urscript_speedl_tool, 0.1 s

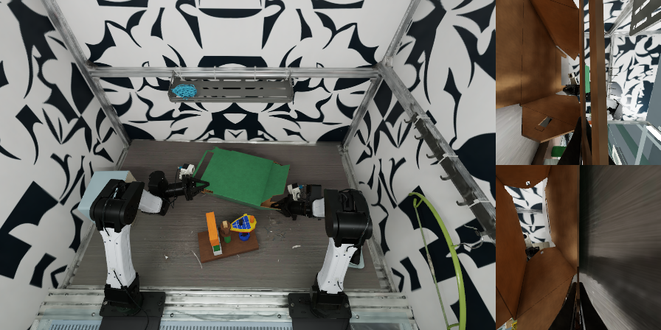R 120 884 476, -82 47 33, 46 88 -13, 2. L -160 792 522, 98 3 21, 3 -100 -1, 2. Camera 914, 1 78 62, 100 -1 0

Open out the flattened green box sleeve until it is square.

speedl(in_tool([0.001, 0.002, 0.003, 0.00, 0.00, 0.00]), a=5) # right
rq_move(255) # right
speedl(in_tool([0.000, 0.000, 0.000, -0.01, -0.02, -0.01]), a=5) # left
rq_move(255) # left
